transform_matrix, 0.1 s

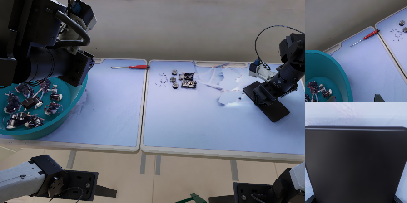R 327 -351 14, -1 0 -100, 54 -84 -1, 77. L 253 206 283, 68 -7 -73, -37 -89 -26, 45. Camera -30 8 618, 47 7 -88, 7 -100 -4
right matrix: 0.841 0.541 -0.015 0.327 0.541 -0.841 0.002 -0.351 -0.011 -0.010 -1.000 0.014; gripper: 0.077
left matrix: 0.638 -0.366 0.678 0.253 -0.442 -0.895 -0.068 0.206 0.631 -0.256 -0.732 0.283; gripper: 0.045

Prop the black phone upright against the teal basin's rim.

right matrix: 0.846 0.534 -0.007 0.328 0.534 -0.846 0.001 -0.350 -0.005 -0.004 -1.000 0.027; gripper: 0.035
left matrix: 0.617 -0.378 0.690 0.253 -0.465 -0.883 -0.069 0.197 0.635 -0.278 -0.721 0.281
